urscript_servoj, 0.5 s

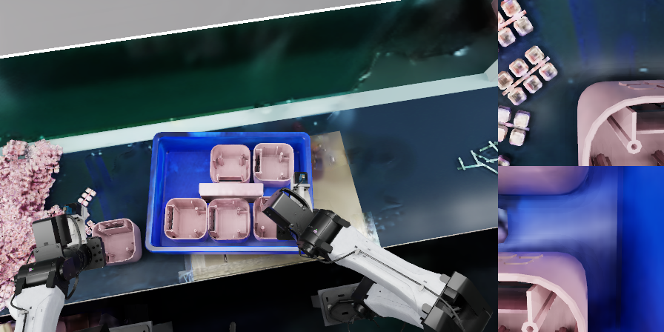R joints 42 73 46 -48 13 51, 212 -170 84, 34 1 -94, -18 -98 -7, 3. L joints 3 64 37 -45 5 2, 228 305 67, 32 -8 -94, -2 -100 8, 26. Camera 45 -34 1051, 31 -5 -95, -17 -99 0
servoj([0.7337, 1.2655, 0.8064, -0.8421, 0.2267, 0.8902]) # right
rq_move(247) # right
servoj([0.0490, 1.1153, 0.6443, -0.7768, 0.0953, 0.0313]) # left
rq_move(184) # left

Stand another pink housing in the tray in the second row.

servoj([0.7331, 1.2810, 0.7881, -0.8226, 0.2278, 0.8893]) # right
rq_move(255) # right
servoj([0.0437, 1.1260, 0.6282, -0.7415, 0.0832, 0.0224]) # left
